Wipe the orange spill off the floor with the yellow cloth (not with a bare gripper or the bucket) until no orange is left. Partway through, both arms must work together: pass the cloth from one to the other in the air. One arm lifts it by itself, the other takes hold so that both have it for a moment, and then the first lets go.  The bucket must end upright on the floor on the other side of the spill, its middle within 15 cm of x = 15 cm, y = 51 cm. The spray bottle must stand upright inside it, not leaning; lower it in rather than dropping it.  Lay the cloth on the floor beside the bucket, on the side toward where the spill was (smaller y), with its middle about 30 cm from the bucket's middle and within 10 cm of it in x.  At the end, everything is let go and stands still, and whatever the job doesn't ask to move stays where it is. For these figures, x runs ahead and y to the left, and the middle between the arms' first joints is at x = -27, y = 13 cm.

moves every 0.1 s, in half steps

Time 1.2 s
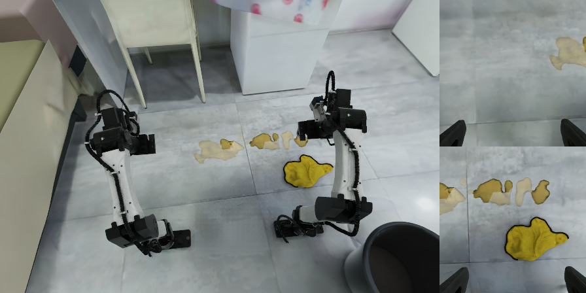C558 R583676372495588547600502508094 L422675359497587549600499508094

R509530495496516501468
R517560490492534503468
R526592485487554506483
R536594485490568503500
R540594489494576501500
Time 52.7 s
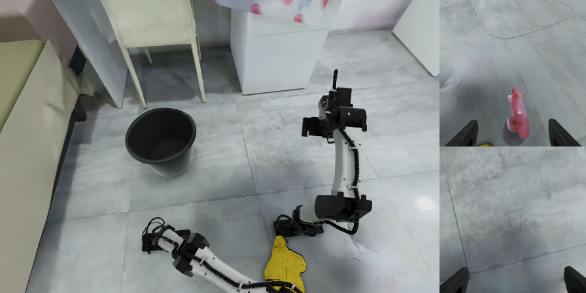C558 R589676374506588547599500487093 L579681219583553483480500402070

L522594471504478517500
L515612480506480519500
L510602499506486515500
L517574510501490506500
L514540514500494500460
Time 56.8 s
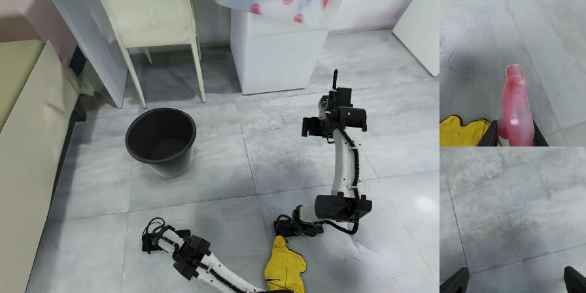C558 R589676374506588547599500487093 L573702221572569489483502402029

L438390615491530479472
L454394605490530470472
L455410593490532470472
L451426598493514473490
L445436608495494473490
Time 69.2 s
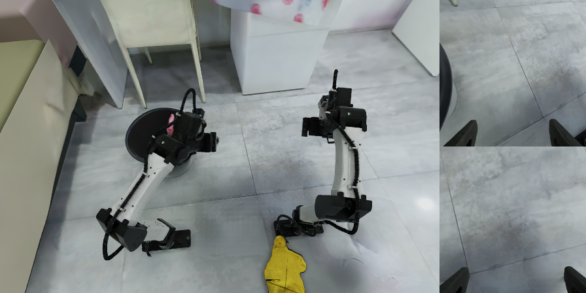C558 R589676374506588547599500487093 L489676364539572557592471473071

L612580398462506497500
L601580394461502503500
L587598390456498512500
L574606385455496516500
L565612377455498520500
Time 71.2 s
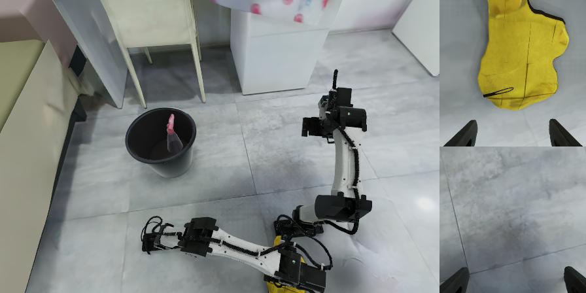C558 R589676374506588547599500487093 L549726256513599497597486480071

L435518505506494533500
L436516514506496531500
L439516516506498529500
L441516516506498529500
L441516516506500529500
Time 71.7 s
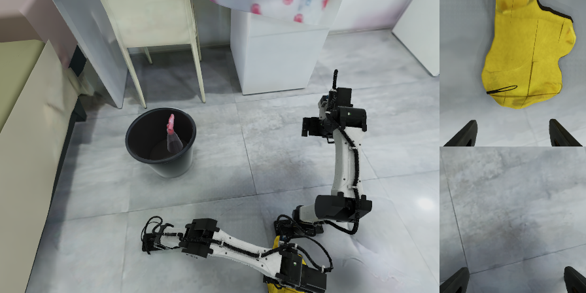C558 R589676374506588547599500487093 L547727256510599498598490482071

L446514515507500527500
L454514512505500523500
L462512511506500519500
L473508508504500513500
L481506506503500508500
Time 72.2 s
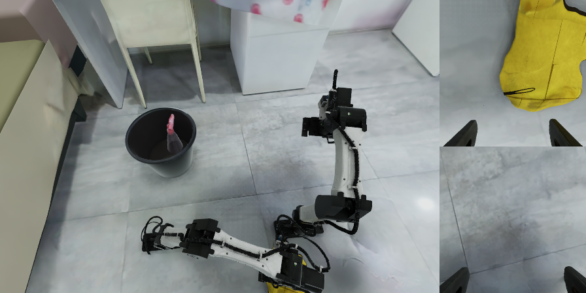C558 R589676374506588547599500487093 L542728257501600500598499482071

L489504505
L494504503
L496504501
L498504500
hold
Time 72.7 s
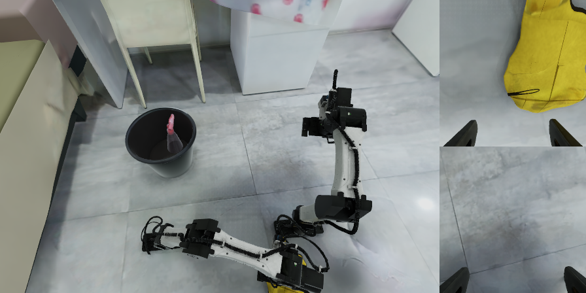C558 R589676374506588547599500487093 L541728258500600500598500482071

hold
hold
hold
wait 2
L500528498497500490500
L499558496497498477500
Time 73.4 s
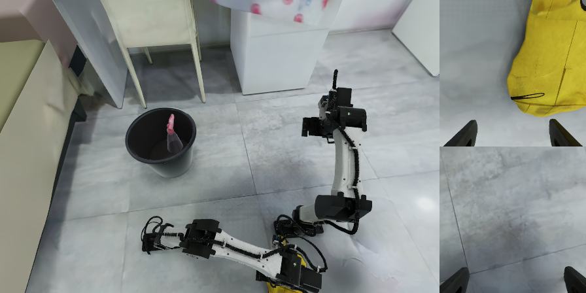C558 R589676374506588547599500487093 L537734259496600502598505482071

L505574493494496467500
L537550483489496448500
L566522474487498444500
L572514475488500450500
L571514479491500459500
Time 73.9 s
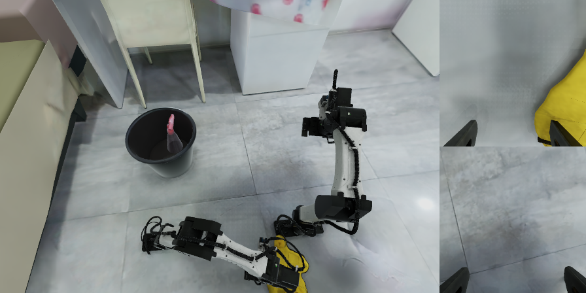C558 R589676374506588547599500487093 L533751259503600499599497485071

L557524483494500467500
L546520488497502475460
L536516491498502482460
L521514495502502488460
L504516499503502496467
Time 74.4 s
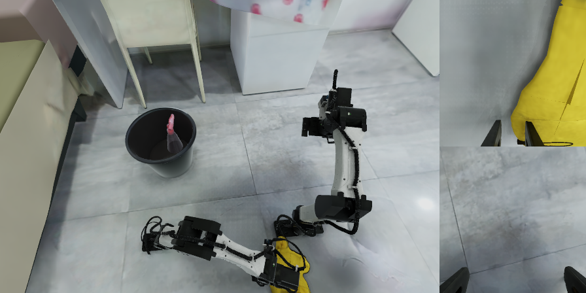C558 R589676374506588547599500487093 L541751257518598495597482486017

L496516501504502501477
L487518504505502505489
L487518504505502505490
L487518504505502505490
L487518504505502505490
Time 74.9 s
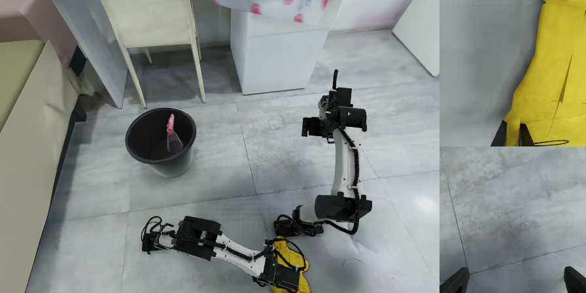C558 R589676374506588547599500487093 L541751257519598495597481486011

L487516504505502505490
L487516504505502505490
L487516504505502505490
L487518504505502505490
L487516504505502505490
L487516504505502505490
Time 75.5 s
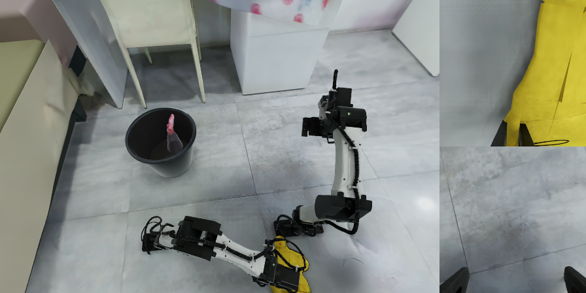C558 R589676374506588547599500487093 L541751256519598495597481486011

L487516504505502505490
L487518504505502505490
L487518504505502505490
L487518504505502505490
L487516504505502505490
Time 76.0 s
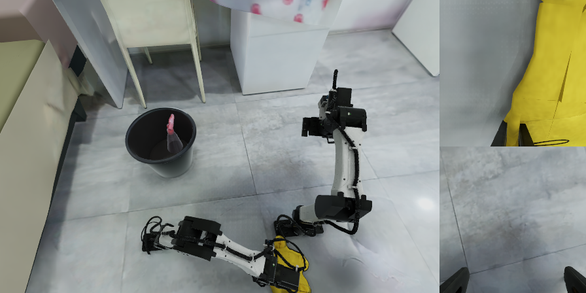C558 R589676374506588547599500487093 L541751256519598495597481486011

L487516504505502505490
L487516504505502505490
L487518504505502505490
L487516504505502505490
L487516504505502505490
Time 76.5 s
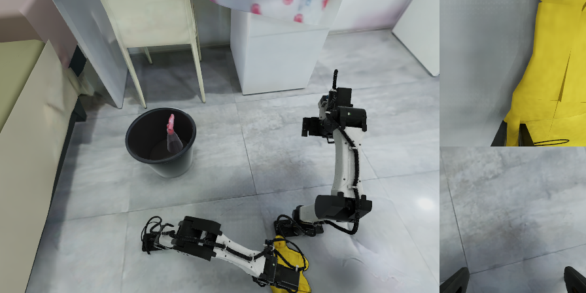C558 R589676374506588547599500487093 L541751256519598495597480486011

L487516504505502505490
L487518504505502505490
L487516504505502505490
L487516504505502505490
L487516504505502505490
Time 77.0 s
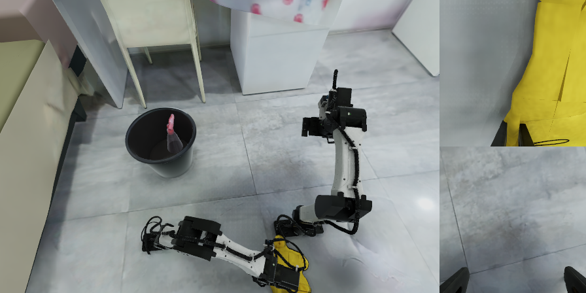C558 R589676374506588547599500487093 L541751256519598495597480486011

L487516504505502505490
L487516504505502505490
L487516504505502505490
L487516504505502505490
L487516504505502505490
L487516504505502505490
L487516504505502505490
L487516504505502505490
L487516504505502505490
L487518504505502505490
L487516504505502505490
L487516504505502505490
L487518506505502505490
L472496500507502509490
L456476496506502513490
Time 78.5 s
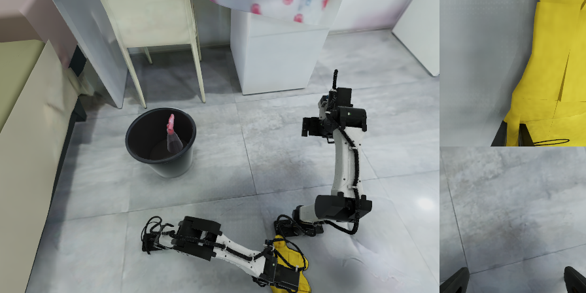C558 R589676374506588547599500487093 L541751256519598495597481486011

L427466500508506517490
L402456505507510521490
L378454524509524523490
L374452540507534521490
L393450559504544515490
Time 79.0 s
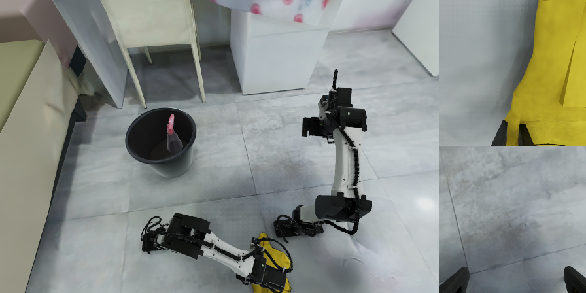C558 R589676374506588547599500487093 L521750260502600501597498476010

L416452572501550510490
L444456587499554504490
L460462602500558502490
L475466614500564500490
L484468623500568498490
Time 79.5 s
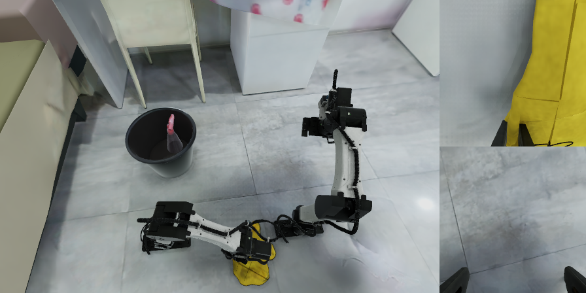C558 R589676374506588547599500487093 L508747280493600501587506452010

L490470634501570496490
L494472640501572494490
L499472645503562492490
L503472648505550493490
L510472651509540493490
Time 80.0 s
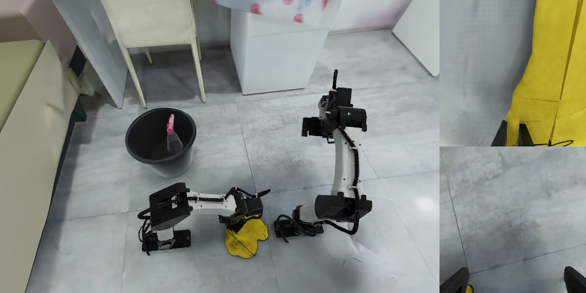C558 R589676374506588547599500487093 L504747307492600499573505432010

L520470652509532493490
L530474657511528493490
L528476657511526493490
L523478658511526495490
L523476658511524495490
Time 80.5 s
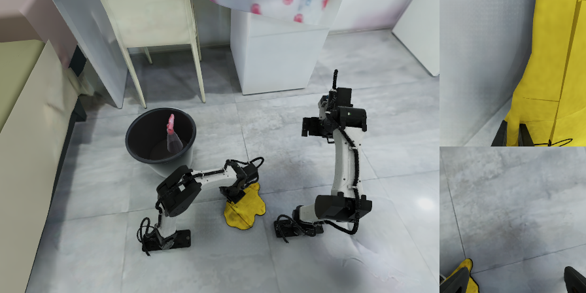C558 R589676374506588547599500487093 L506747337493600500568505427010

L521476660510522497490
L517476660510522497490
L505478658508520499490
L496478655508520499490
L485480643510512497490
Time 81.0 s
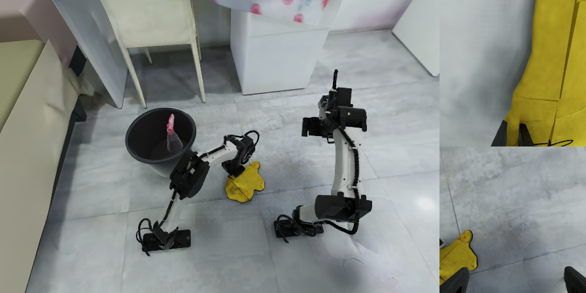C558 R589676374506588547599500487093 L508747367495600502565505424010

L476480632511508493490
L470482623513502492490
L466482623514500488490
L464484622514498486490
L461484624514498484490
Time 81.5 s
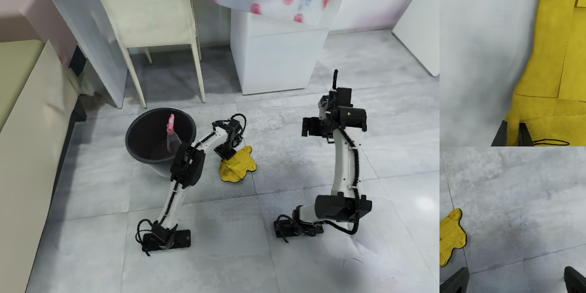C558 R589676374506588547599500487093 L499748389498600507569506428010

L471484611514498484490
L479484596512500483490
L494482564510504485490
L507482539510506489490
L515480522507508491490
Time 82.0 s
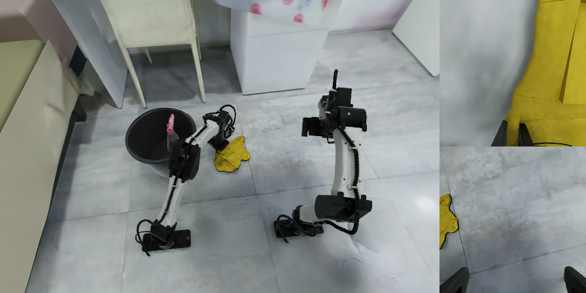C558 R589676374506588547599500487093 L492749401502600509573505432010

L517480520509508491490
L515478522509508491490
L515480522509506491490
L515480520509506493490
L514482520509504493490
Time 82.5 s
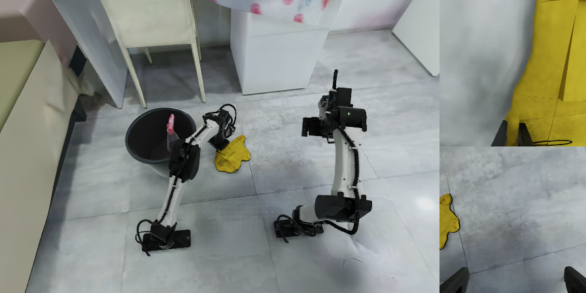C558 R589676374506588547599500487093 L494748402504599510571504430010

L510486515507502495490
L505492509
L503494508
L501496506
L501496506
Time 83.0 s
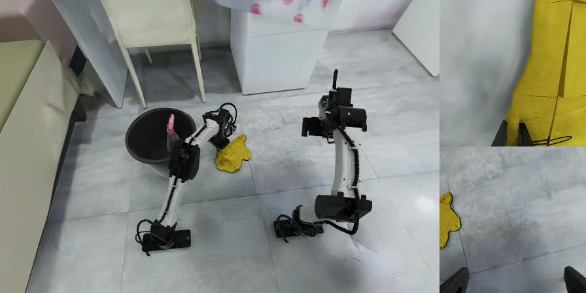C558 R589676374506588547599500487093 L494747402506599511570504429010

L501496506
L499496504
L500498502
hold
hold
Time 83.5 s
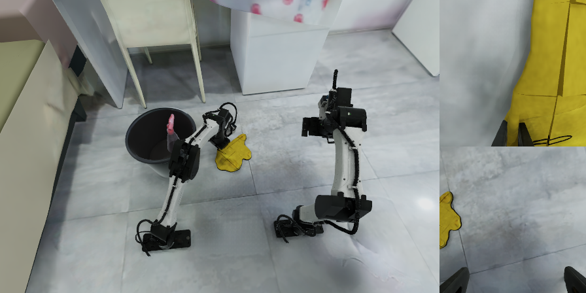C558 R589676374506588547599500487093 L495747403506599512570504429010

hold
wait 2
L493504495
L487510492
L483514490
L481512487
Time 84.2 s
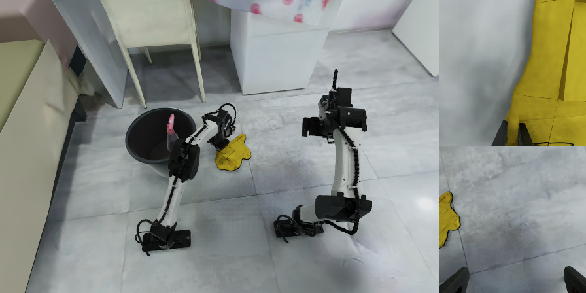C558 R589676374506588547599500487093 L494749404507599513571504429010

L484502486498500502535
L486496486497500504535
L488494486497502504525
L492494485
L492494485
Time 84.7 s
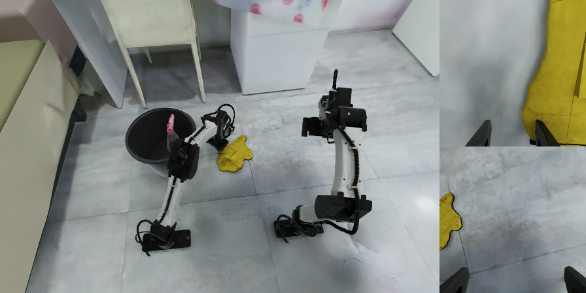C558 R589676374506588547599500487093 L493750404507599513571504430043

L492494485
L492492487
L495490489
L497486496
L497456496502498500500
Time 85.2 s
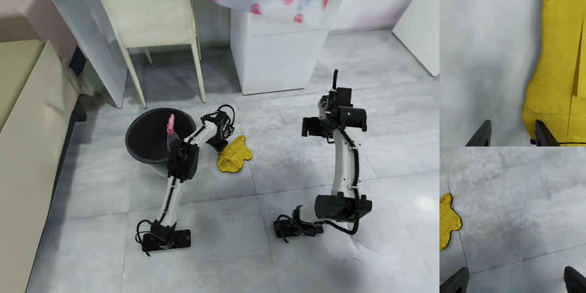C558 R589676374506588547599500487093 L492750402507599512570504429043

L495426493504496501500
L494388487506494499500
L494364485508492497500
L492354457511490491527
L490360424514488488527
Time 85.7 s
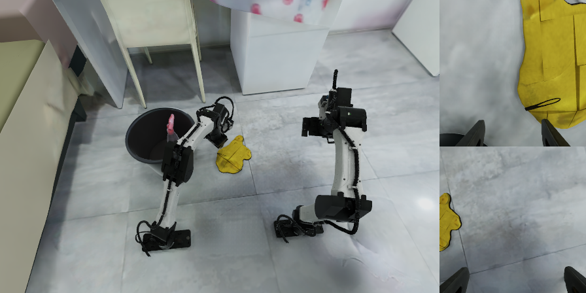C558 R589676374506588547599500487093 L491731399509598517571505430063

L483376381514486484514
L492390364515486480500
L504400365518486474500
L510402376520484470500
L511406384520484468500
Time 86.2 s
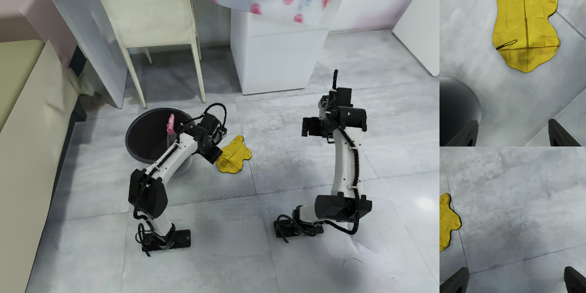C558 R589676374506588547599500487093 L485708368517595527575505434070

L511410388518484470500
L513432419513484476500
L509454445507486481500
L505486476499486492500
L501506492494488497500
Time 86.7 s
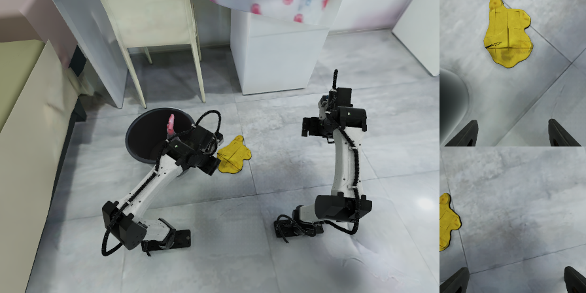C558 R589676374506588547599500487093 L486695353529588537578501437070

L502510500494490499500
L504508501496492499500
L504506503498494500500
L504506503498494500500
L504506503
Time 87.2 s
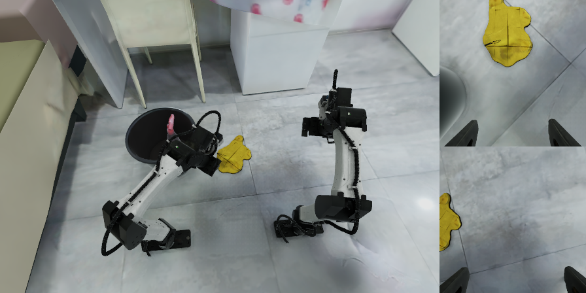C558 R589676374506588547599500487093 L487696353528589536579500439070

L504504503
L501504504
L501504504
L501504504
L501504504
L501504504
L501504504
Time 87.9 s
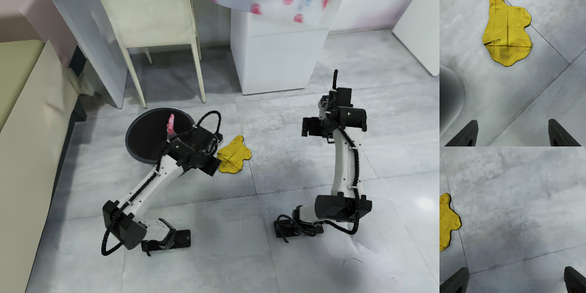C558 R589676374506588547599500487093 L487696353528589536580499440070

L501502504
hold
hold
hold
hold
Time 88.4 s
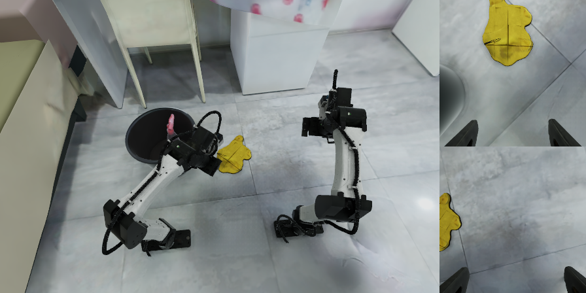C558 R589676374506588547599500487093 L487696353528589536580499440070

hold
hold
hold
hold
hold
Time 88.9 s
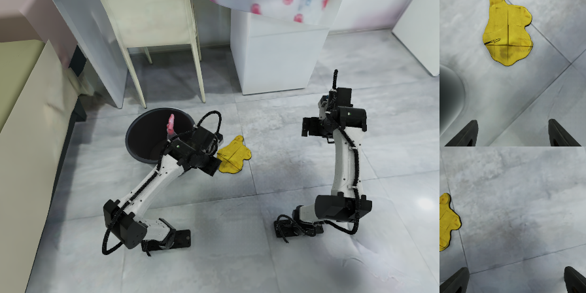C558 R589676374506588547599500487093 L487696353528589536580499440070

hold
hold
hold
hold
hold
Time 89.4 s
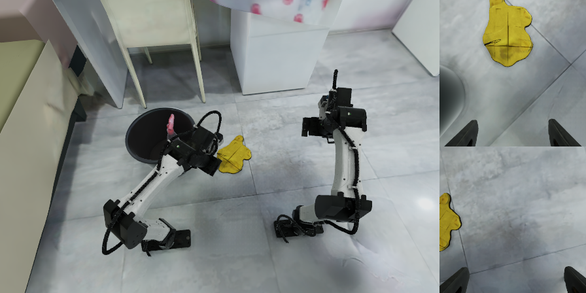C558 R589676374506588547599500487093 L487696353528589536580499440070

done
